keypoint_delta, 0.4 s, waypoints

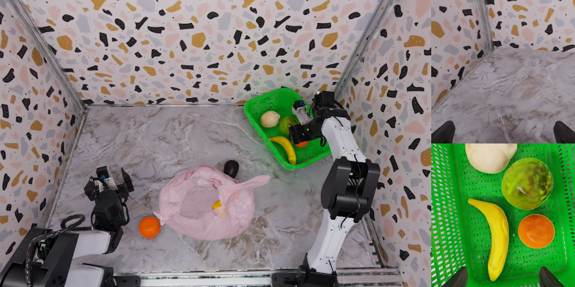R 326 799 579, -12 91 39, 95 0 31, 70. L -356 802 408, -39 18 90, 92 9 38, 94. Camera 924, 1 83 56, 100 -1 0

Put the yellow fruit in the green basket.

R383466369486503493522503497 L500500500
